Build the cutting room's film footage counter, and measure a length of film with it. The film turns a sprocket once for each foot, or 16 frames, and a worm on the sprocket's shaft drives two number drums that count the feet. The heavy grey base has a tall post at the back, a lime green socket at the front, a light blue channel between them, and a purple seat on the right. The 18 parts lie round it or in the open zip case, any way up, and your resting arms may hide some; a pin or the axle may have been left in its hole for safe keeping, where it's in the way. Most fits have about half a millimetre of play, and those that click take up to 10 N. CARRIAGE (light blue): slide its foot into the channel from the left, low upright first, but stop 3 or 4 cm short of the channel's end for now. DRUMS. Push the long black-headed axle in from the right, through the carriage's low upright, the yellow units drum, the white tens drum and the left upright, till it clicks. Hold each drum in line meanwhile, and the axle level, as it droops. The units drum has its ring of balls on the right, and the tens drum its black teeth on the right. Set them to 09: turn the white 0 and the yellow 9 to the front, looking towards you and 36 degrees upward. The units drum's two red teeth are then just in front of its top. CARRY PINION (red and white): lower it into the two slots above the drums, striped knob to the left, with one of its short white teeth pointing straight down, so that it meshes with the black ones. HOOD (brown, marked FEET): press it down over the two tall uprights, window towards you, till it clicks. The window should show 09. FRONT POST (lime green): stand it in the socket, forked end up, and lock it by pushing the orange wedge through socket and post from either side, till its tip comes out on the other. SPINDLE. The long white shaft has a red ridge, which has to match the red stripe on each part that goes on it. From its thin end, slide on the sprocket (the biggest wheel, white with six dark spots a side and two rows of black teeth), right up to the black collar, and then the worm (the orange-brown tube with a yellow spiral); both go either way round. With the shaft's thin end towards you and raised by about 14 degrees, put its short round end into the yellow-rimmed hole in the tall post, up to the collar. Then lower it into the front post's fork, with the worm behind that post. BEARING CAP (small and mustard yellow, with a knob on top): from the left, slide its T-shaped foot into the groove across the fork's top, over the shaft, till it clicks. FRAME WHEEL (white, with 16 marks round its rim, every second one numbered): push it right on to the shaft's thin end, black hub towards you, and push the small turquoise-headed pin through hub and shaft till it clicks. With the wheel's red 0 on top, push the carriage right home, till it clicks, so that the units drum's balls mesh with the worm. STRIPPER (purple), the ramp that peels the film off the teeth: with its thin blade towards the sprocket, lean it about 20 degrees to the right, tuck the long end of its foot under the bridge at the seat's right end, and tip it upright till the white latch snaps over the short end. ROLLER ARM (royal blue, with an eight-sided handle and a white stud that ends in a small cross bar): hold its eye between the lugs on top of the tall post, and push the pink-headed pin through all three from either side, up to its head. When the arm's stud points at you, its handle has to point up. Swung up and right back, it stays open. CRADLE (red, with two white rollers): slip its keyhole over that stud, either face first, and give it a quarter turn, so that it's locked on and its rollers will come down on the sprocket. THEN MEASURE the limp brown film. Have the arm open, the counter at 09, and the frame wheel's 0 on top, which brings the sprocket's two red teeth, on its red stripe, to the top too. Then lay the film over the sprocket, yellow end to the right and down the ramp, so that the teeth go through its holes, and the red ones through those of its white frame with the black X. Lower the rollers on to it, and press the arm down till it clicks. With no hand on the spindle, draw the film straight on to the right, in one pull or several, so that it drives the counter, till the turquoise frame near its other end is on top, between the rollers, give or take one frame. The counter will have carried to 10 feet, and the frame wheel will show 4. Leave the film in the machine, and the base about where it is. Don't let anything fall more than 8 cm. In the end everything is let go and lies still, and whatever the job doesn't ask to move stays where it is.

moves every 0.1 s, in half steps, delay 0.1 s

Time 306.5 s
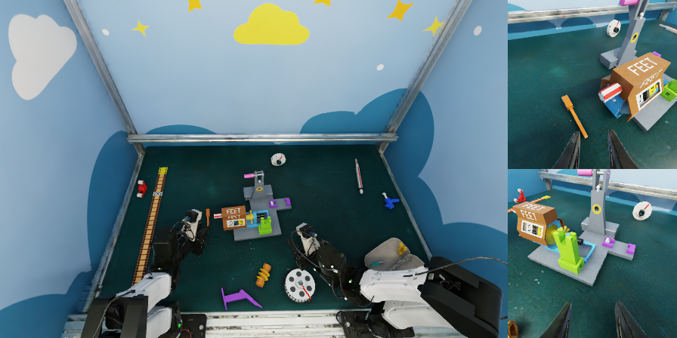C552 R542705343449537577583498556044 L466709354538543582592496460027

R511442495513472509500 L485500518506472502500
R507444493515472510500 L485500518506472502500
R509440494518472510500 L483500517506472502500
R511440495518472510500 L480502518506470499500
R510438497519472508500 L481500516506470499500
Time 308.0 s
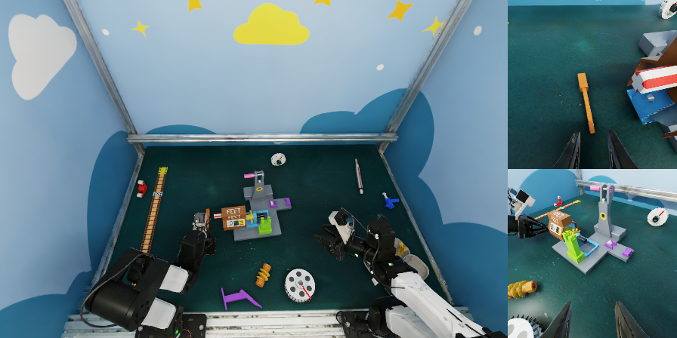C552 R561695343424536555561510578044 L466721357505552585600498496027

R507434500532470503500 L484492516507472500500
R504438501533472501500 L485494511504474501500
R506440502533474501500 L486494510504478501500
R514438512533478501500 L488496511503480502500
R508442510534484500500 L487498508503484502500
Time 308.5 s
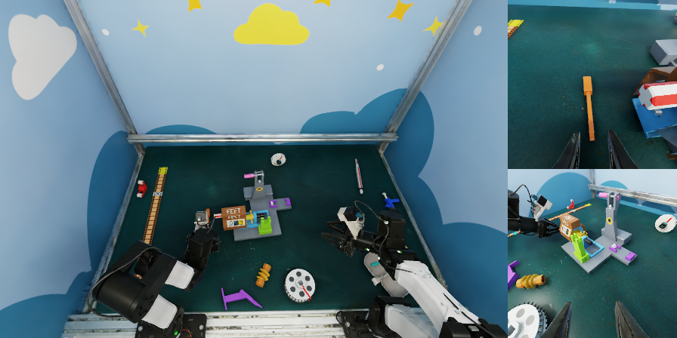C552 R565692344418534546553512584044 L466721358496552585600498506027

R503446507533484499500 L490496508503486502500
R503448510533484499500 L494492508503488502500
R507446517533486499500 L499490512504488501500
R507448517533488499500 L498490510504488501500
R504450515531488497500 L494492508503490502500
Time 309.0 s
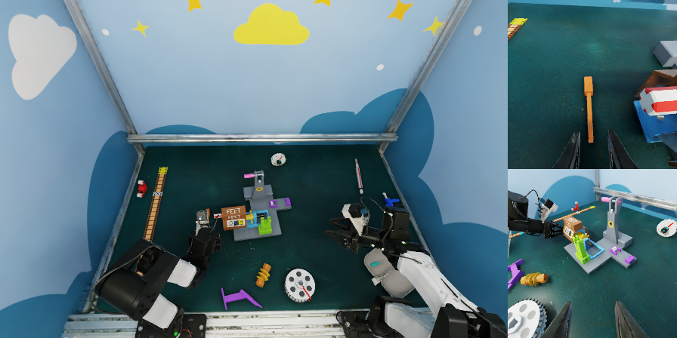C552 R567690345416533543548511587044 L467721359494552585600498509027

R506450516531490497500 L491494506503490502500
R503452517531492497500 L491494506503492502500
R502456514531492497500 L493492507504492501500
R499458512530492499500 L493492507506492502500
R501458513530494499500 L494492505504494501500
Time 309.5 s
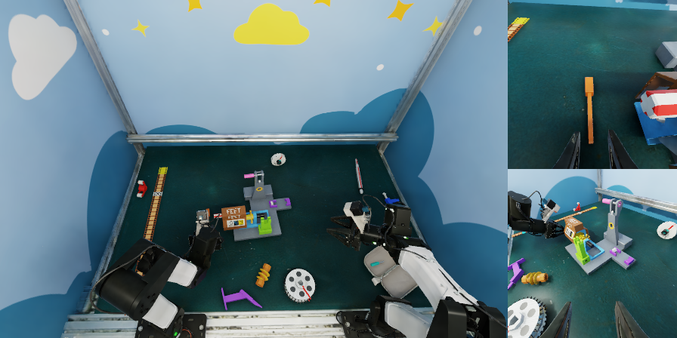C552 R567689345415533541547511588044 L466721359491552585599499511027

R501456513531494497500 L497494505
R501456513531494497500 L498492506
R501458513528496498500 L499494504
R500468510523496499500 L500494503
R500482507516498499500
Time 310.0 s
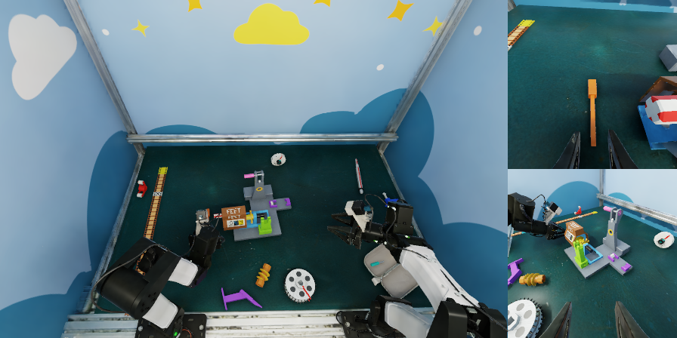C552 R567685346414529542545502589044 L465720359490551585599499513027

R499492504507500500500
hold
hold
R501504498
R500506497
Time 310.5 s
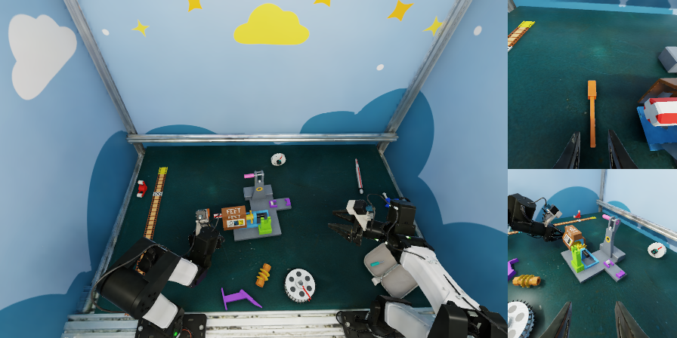C552 R568683347414527543544497590044 L465720359490551585599499513027

R500506497
R500506497
R500506497
R500506497
R500506497
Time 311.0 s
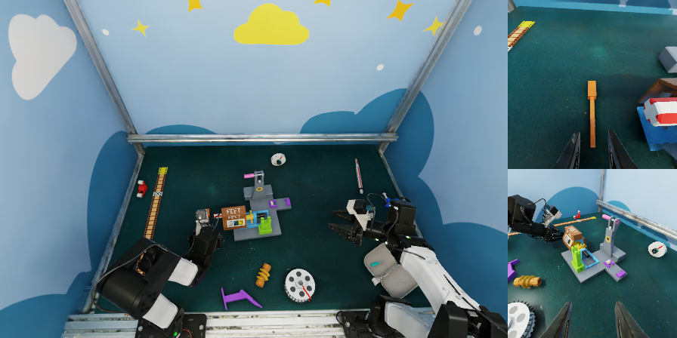C552 R568683347414527543545498590044 L465720359490551585599499513027

R500506497 L501500516503502500500
R500506497 L501502533507502500500
R501506498 L503504531504502501500
R501504498 L500510532
L499510529
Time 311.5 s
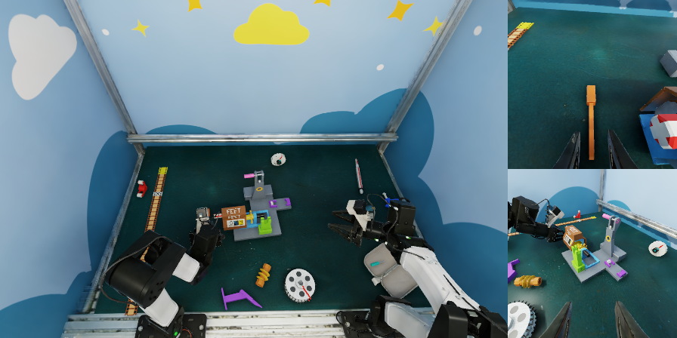C552 R568683347414527543545499590044 L466720363490549587599498513027

L496518527
L498520520498504503500
L497516518498502503500
L497514518
L496518517497502505500
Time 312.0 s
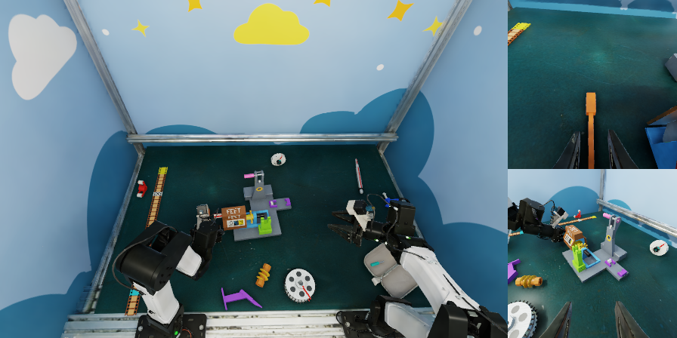C552 R567684347414527543545499590044 L465723367490549587599497513027

L494522513495502504500
L495520511495502504500
L497514508
L498512503
L499510502
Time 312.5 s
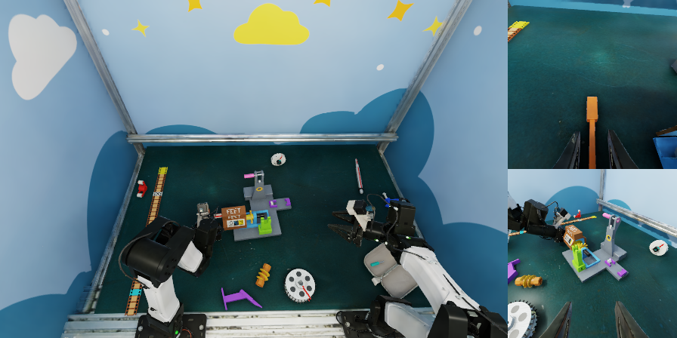C552 R568684347414527543545499589044 L464724369489550586599498514027

L497512500
L497512500
L497510500
L500506500
hold
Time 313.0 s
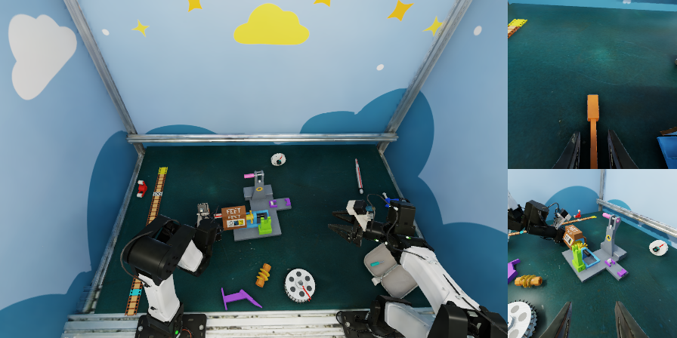C552 R568684347414527543545499589044 L464726369489551585599499513027

hold
L500500500500500500473
L500500500500500500473
L498500499500500500490
hold
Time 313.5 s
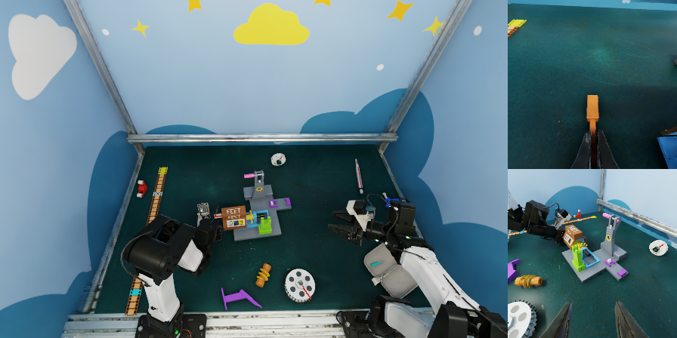C552 R568684347414527543545499589044 L464726369489551586599500513005

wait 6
R498506496506496492500 L499496494496500502496
R496512492509492484500 L497494490493500503496
R486500495517486475500 L497484490493500503496
R477484501522482472500 L497476493495500504496
R464464506530478467500 L505472496495504504496
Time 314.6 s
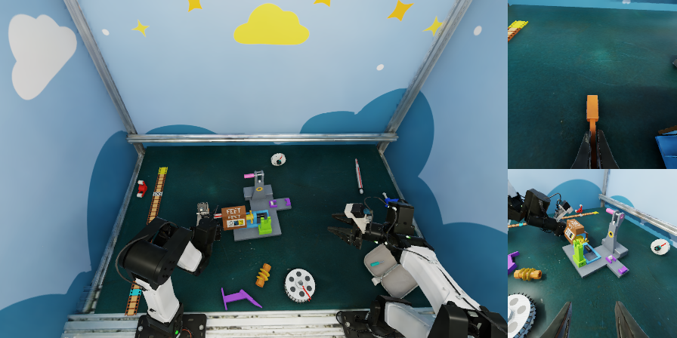C552 R566684346414532540540490591044 L464723369489551585599500513005

R458458507533476467500 L513470499495510507496
R452458505534476465500 L507460480500518510496
R452456505534478465500 L500452458504526512496
R449456506534478465500 L500448444508530513496
R450456509533478464500 L504452442507530515496
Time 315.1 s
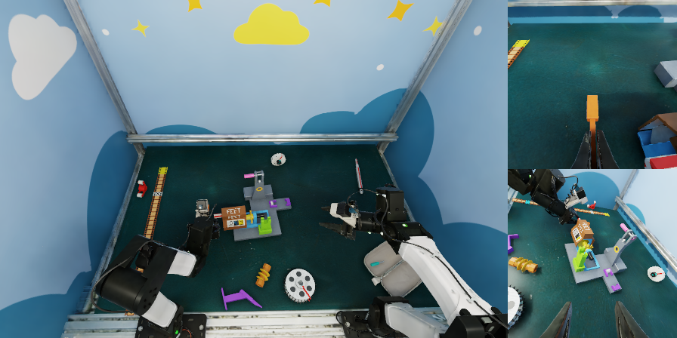C552 R556675346415540533518464591044 L464712365496546589600503503005

R446458511533478464500 L517462451507532515496
R446460511535478464500 L522472455504532515496
R443462511537478465500 L526484460501530516496
R442464513537478465500 L528488461500530514496
R440466516535480471500 L532490461501530516496
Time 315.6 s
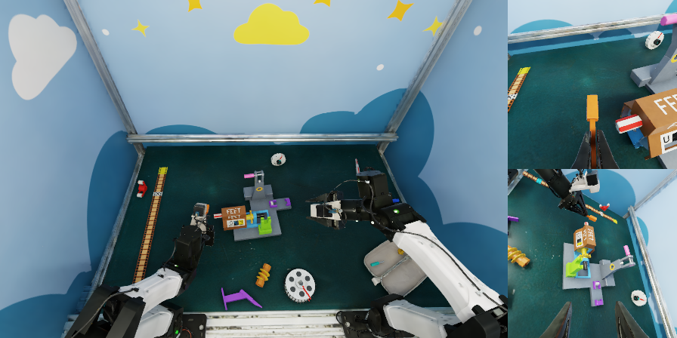C552 R544667347418551528493443582044 L466701359508536593599510488005

R439470518533482474500 L536490459501532516496
R447484519527486480500 L546484459505538518496
R455492519522490486500 L553476459508542520496
R464506516514494490500 L562468458512546521496
R468510511509496494500 L569464458515548520496
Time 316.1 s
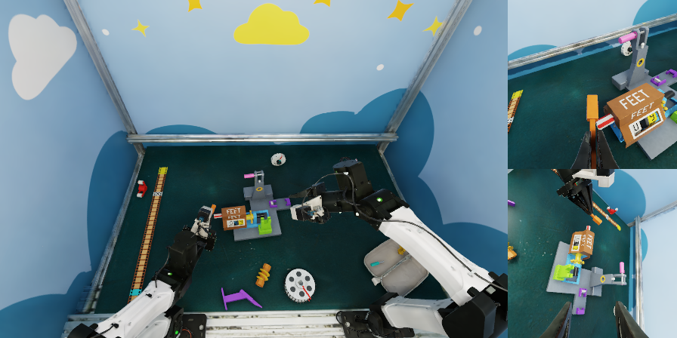C552 R534666349422557525476436573044 L473693353524528593593520470005

R473500510508498499500 L554478469508536516496
R480490511507500500500 L557472471511538515496
R486486510508500503500 L563460473516540516496
R489486509506500502500 L577442471523548516496
R489486509506500502500 L584428471528552515496
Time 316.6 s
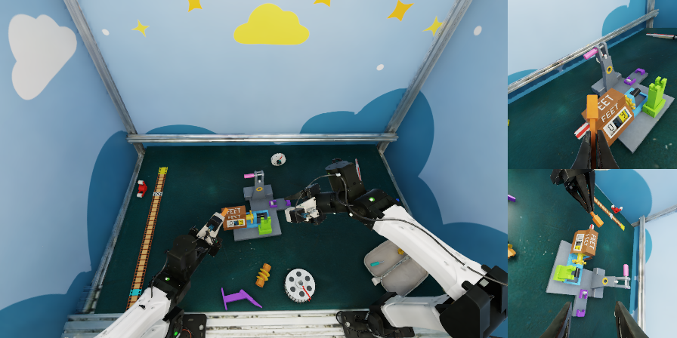C552 R532668349423559525474435572044 L483687348543524587581533451005

R487486508506500502500 L584430474528552515496
R489486509506500502500 L586434475528552515496
R493486507505500503500 L588436479530554514496
R497490505 L590440480531554515496
R499496502 L588440483532554513496
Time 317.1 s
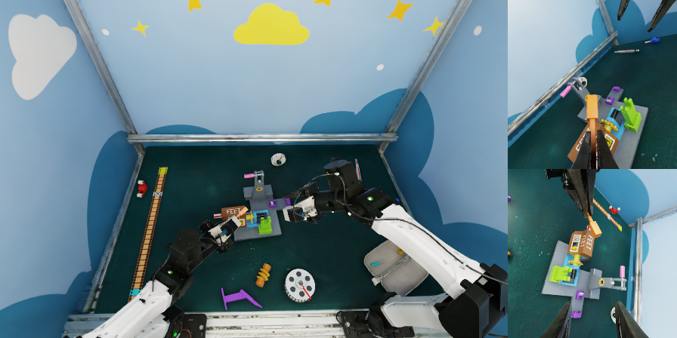C552 R531667351422557526474433570044 L497679346565518574560548436005

L588438486535556513496
L581442496534552511496
L572448502530546509496
L553460501524536504496
L542470503519528504496
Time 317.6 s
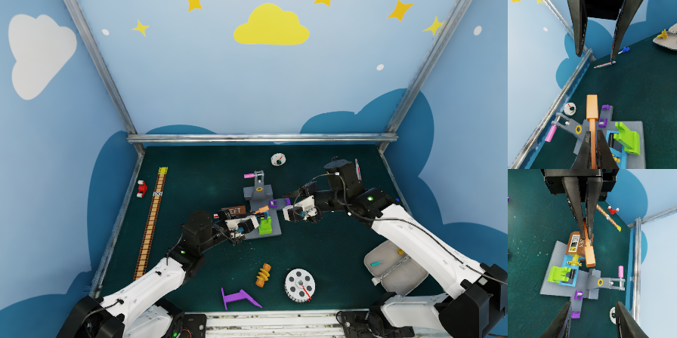C552 R531667351422557526475433570044 L511674348581517556535561429005

L533474506516522502496
L526478511514518500496
L520478509511516498496
L516480509508512499496
L516480509508510499496
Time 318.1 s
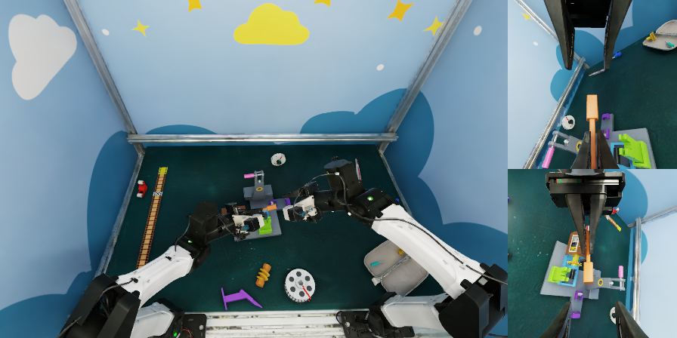C552 R531667351422557526475433570044 L515675350586517549527566429005

L515482510506508499496
L512484511506508499496
L509484509504506498496
L507484505504506498496
L507482500504504498496
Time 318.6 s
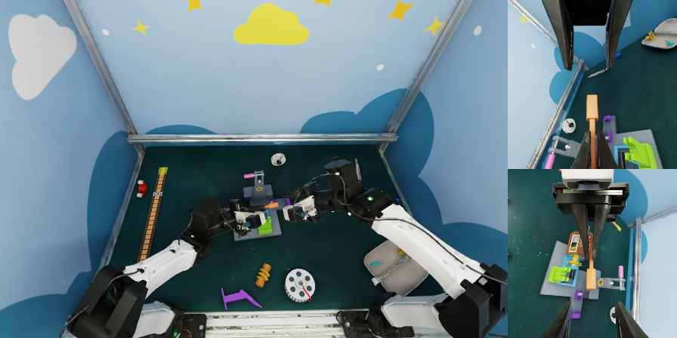C552 R531667351422557526475433570044 L516675352587517547525567430005

L506482499
L506482499
L506482499
L506484499
L504490498
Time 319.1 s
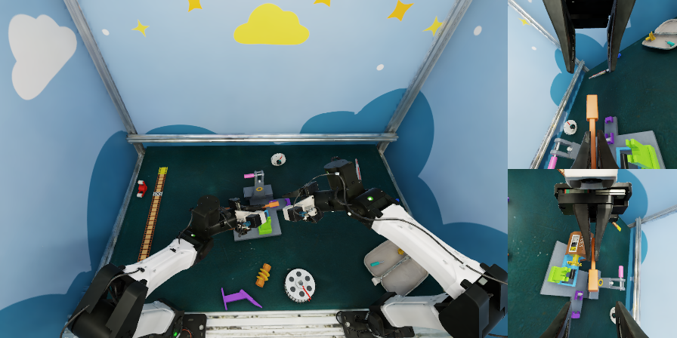C552 R531667351422557526475433570044 L516674353587516547525568431005

L502496497
L502498497
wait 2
R488506506502502501500
R474510513503502502500
R476512513
R474522516
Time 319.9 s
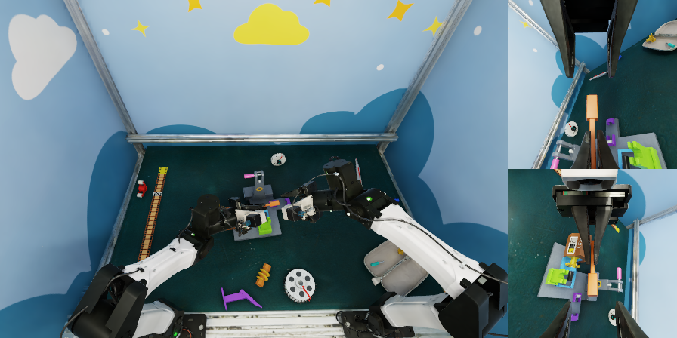C552 R528666351421556526476432569044 L517673353587516546524568431005

R478524517
R478528514
R483526510
R487524508
R488528506498502496500
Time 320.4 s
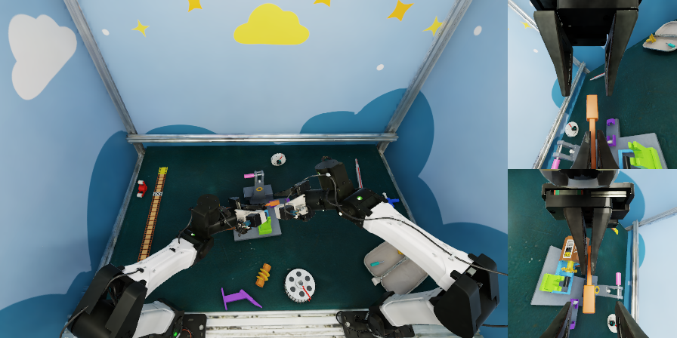C552 R525668353421555527476431569044 L517673353587515546525568431005

R487532505
R488536504496500495500
R489534502
R493528503
R496526502
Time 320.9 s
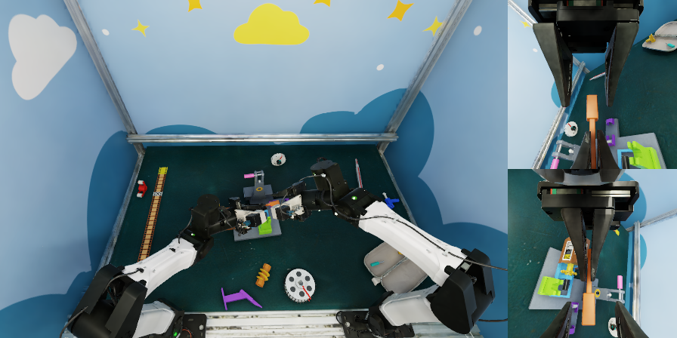C552 R523669353421555526476432569044 L516673353587516546525568431005

R499526502496502495500
R500526500496502495500
R500526500496502495500
R500524500496502495500
R500524500
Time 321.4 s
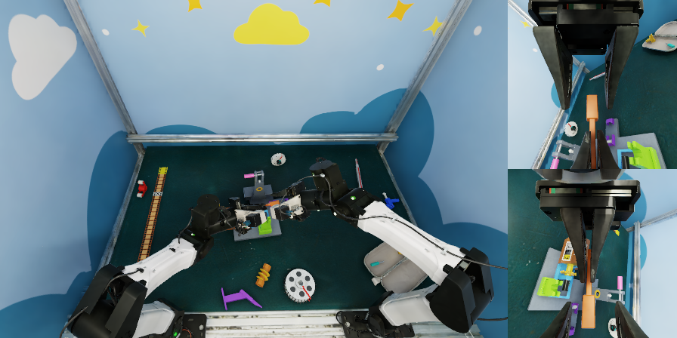C552 R522671354421555526475432569044 L517673353587516546525568431005

R500518500
R500508500
hold
hold
hold
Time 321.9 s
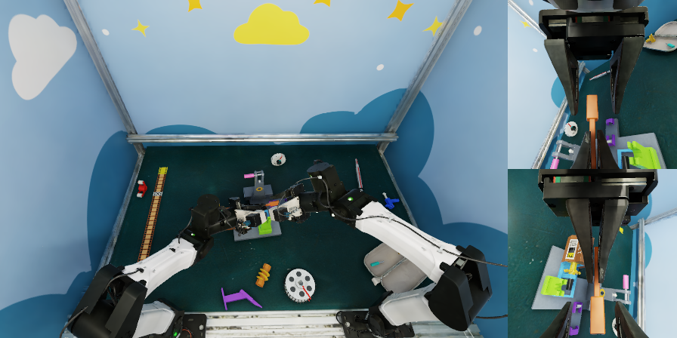C552 R522673354422557526475434570044 L517673353587516546525568431005

R502496501
R502492504503500502500
R502492504
R500492503
R502494501
R502494501
R503496500
R503496500
R503496500
R503496500
R503496500
R503496500
R503494500
R501494498
R501494498
R501494498500498500460
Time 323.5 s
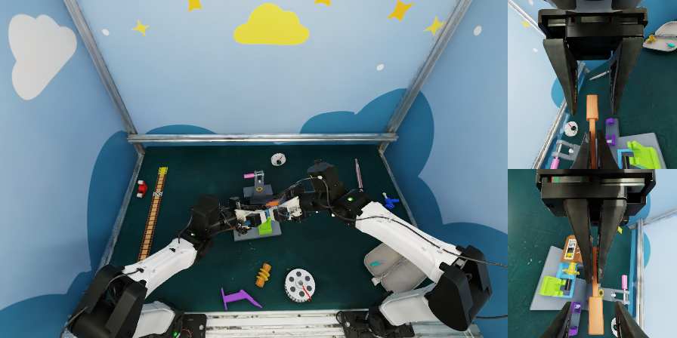C552 R522673354422556526475433570044 L516673353587516546525568431005

R501496498500498500460
R500498500500498500477
R500498497500498500489
R500498497500498500489
R500498497497500500489
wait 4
L502506494497504500514
L504512488494508501512
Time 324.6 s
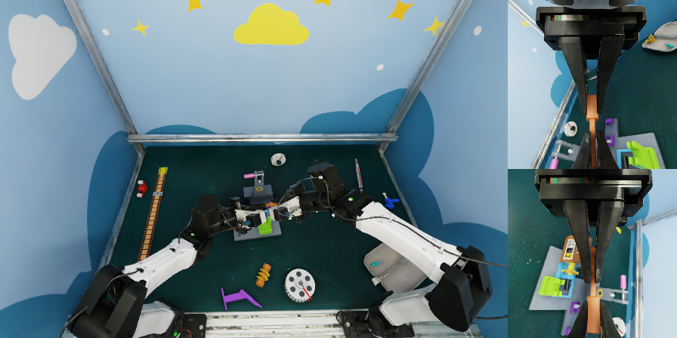C552 R522672354422556526475433570012 L517673353587516546524567430007

L487508481496508502510
R499494504 L474504474496506502500
R498492506 L465504470496506502500
R500498507 L465512473496504502500
R500498507 L472526478492504504500
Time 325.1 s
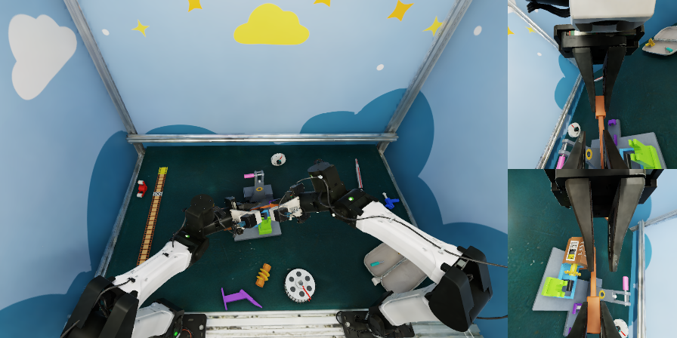C552 R522672353421557525474434570012 L512668350588512546526569432016

R499498504 L478534482489504505500
R501498506 L480532483491502506500
R501498506 L482528485492502504500
R501498506 L482526485492502504500
R499498504 L480528486492502504500
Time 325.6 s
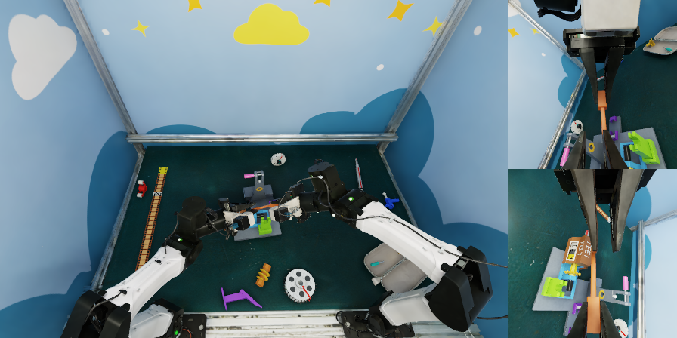C552 R522672353421557525475434570012 L509667349588512547526569433016

R499500504 L485530487492502504500
L491534489492504504500
L495534489491504506500
L497534490491504506500
L497534490491504506500
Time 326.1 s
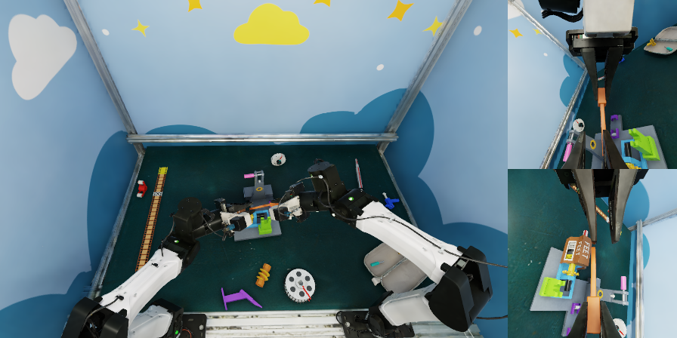C552 R522672354421556526475433570012 L507667348587512547527569433016

L496532492492502504500
L497526493492502504500
L498518496495502504500
L500508497
hold
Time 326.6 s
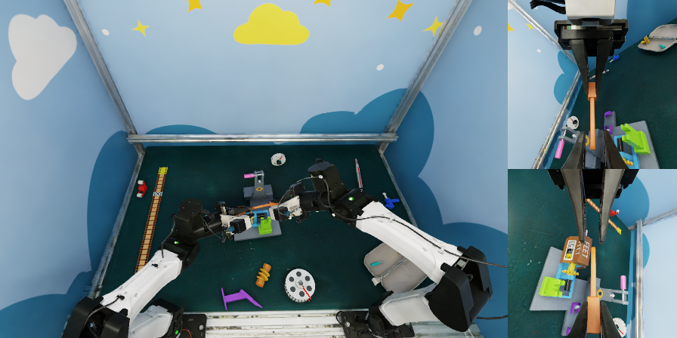C552 R522672354421556526475433570012 L507671347588516545524567430016

hold
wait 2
R503506495494496501490 L490500503496490495500
R507510490488494504490 L482498505492480490500
R508514486480492503490 L474496509489472488500
R506518477475488504490 L471486514492466484500
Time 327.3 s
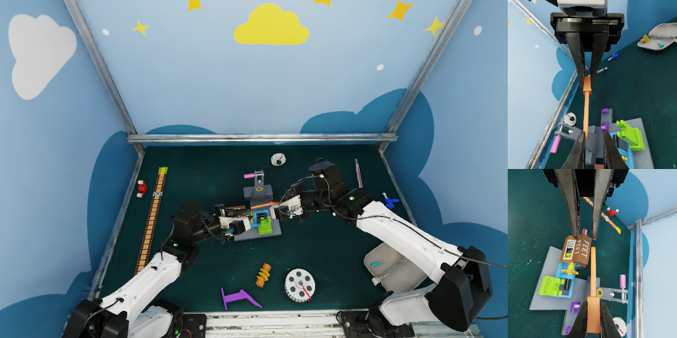C552 R523671354421555526476434571012 L505673346585517549528564429016

R523538482465488505490 L478492507491464481500
R542556493459490506490 L485504494488462479500
R544558497461492504490 L490506490489466480500
R543568491462492502490 L493502495492468480500
R542576486461490504490 L493498500495468479500
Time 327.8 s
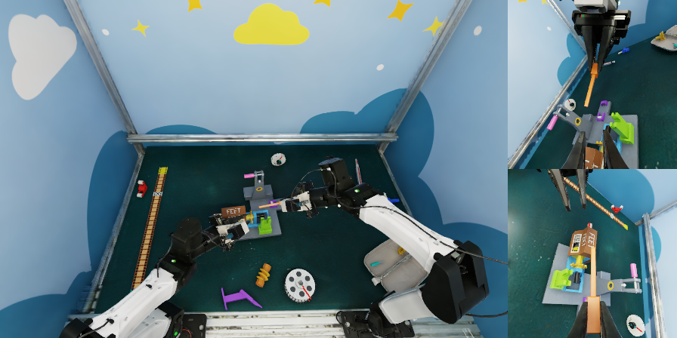C552 R531677357419556517479445581012 L503676343577515562545556430016

R550584489458492504490 L498502496493470478500
R536568487466492503490 L494494501495476482500
R532566483467492506490 L496490502498474482500
R533566481465492507490 L497492500498474479500
R533570484464492506490 L503496492497478480500
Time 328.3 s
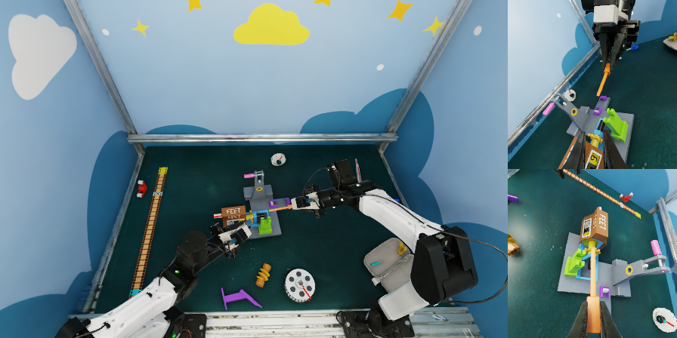C552 R539688360418557509481459589012 L504681340571515569555549433016

R540582489461496507490 L501496496497476480500
R534582487460494508490 L499492502498474479500
R526568487466494510490 L499492502498474479500
R520572489466496510490 L496494502498474479500
R513568495468498511490 L496490502498474479500
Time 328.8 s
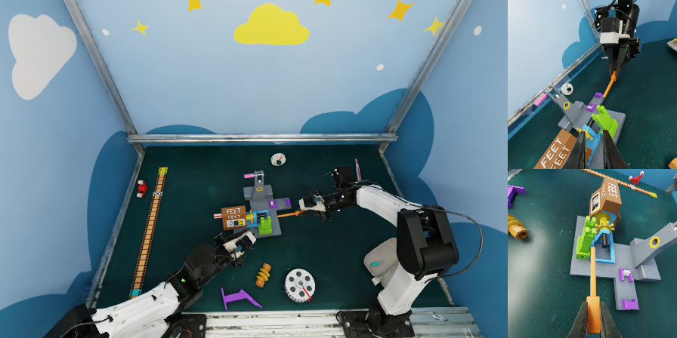C552 R548705363419558500484477596012 L506685337565516574563543436016

R511572498466500513490 L497490500499474477500
R501576496468500511490 L500496497494474477500
R489574492469500510490 L502502494493472475500
R475554487476498510490 L502506494491468471500
R469538488480498511490 L501510496489464470500
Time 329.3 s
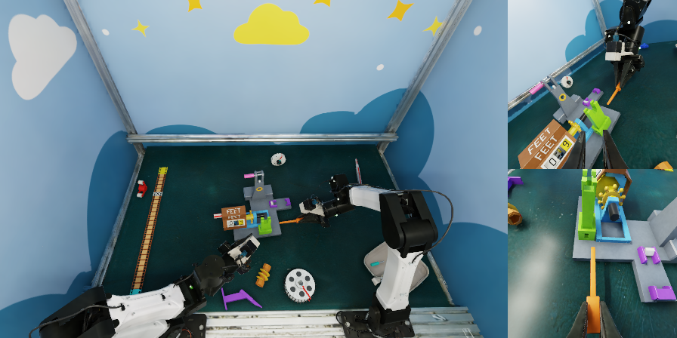C552 R550721364418557493487492599012 L509690334558517579571536440016

R462516481485496511490 L496514495487460469500
R456504472486494510490 L493514495487456466500
R465500470486494510490 L501524488484456467500
R478502472484496508490 L509528487485456470500
R490502473484498508490 L509508494491464471500
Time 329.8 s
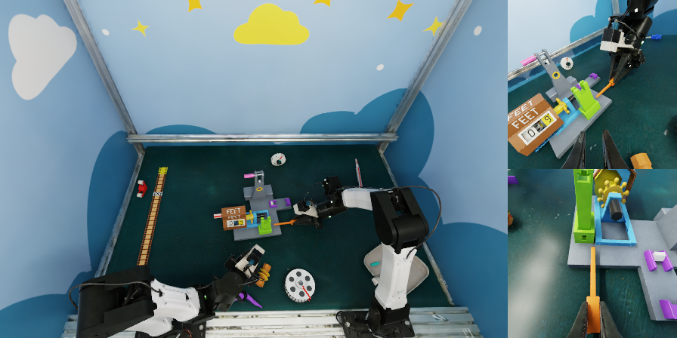C552 R545722364417555492485492599012 L512702329545524586582526449016

R492504473484498508490 L512498496494466471500
R492504473485498507490 L512500494494468474500
R492504470484498506490 L511504491495476479500
R494506474485498504490 L509510491494476484500
R495504479488498504490 L502512494495476487500
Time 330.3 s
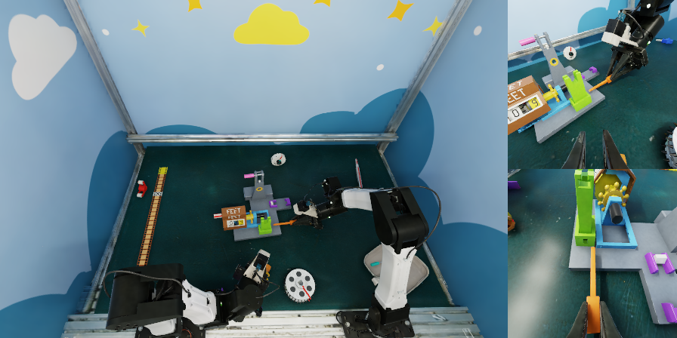C552 R545722363416553491486495599012 L515705327536525590590515459016

R497506483492498501490 L503506495495480489500
R498504489494498501490 L502506497497482490500
R499502494 L500506497496480492500
L501504496499484494500
L501504496499484494500
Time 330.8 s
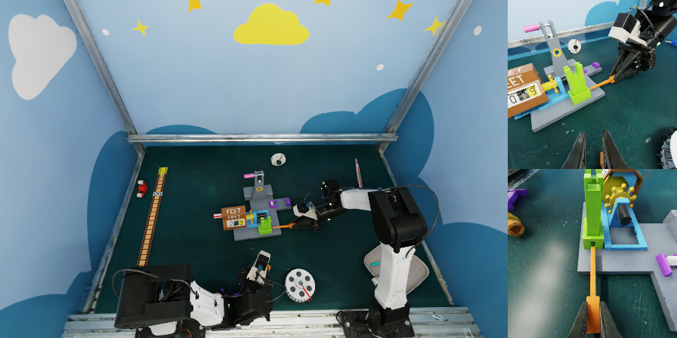C552 R544723361415552487485499599012 L517706326531527591594509466016

L498508496499484494500
L501506496499484494500
L503502495497484493500
L502498497499484494500
L500498497499484494500
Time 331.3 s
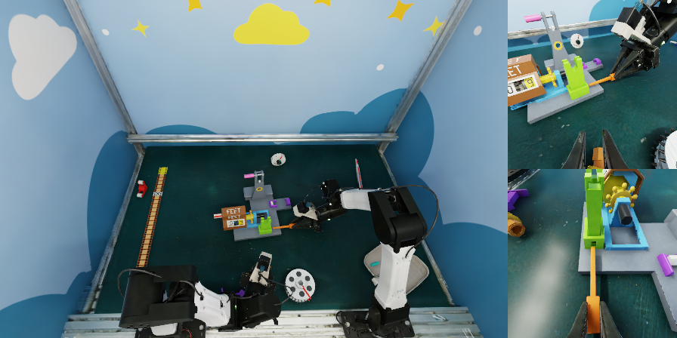C552 R544723360415552487485499599012 L519708325527530592596504471016

L500498497502486497500
L500496497502488497500
L498494499504490498500
L498492499506492499500
L498492499506494499500
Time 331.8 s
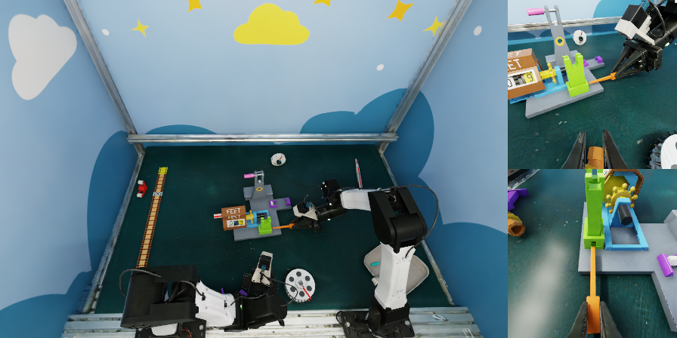C552 R544723361415552487485499599012 L519709325524532592597502474016

L498490499506494499500
L498490499506494499500
L500492500506494499500
L499494502504496501500
hold
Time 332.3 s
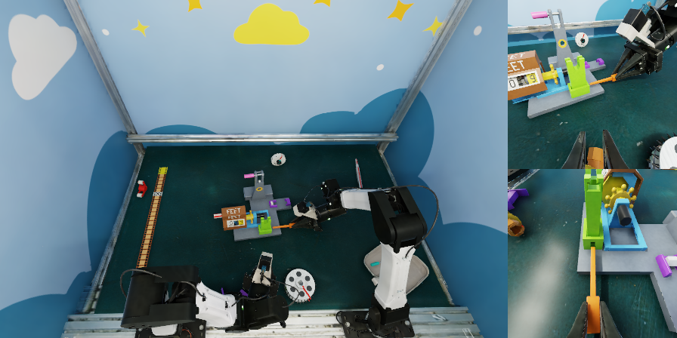C552 R544722361415552488485499599012 L519708324522529593597502477016

hold
hold
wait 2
R496504499
R494504498497502500490
R494504498
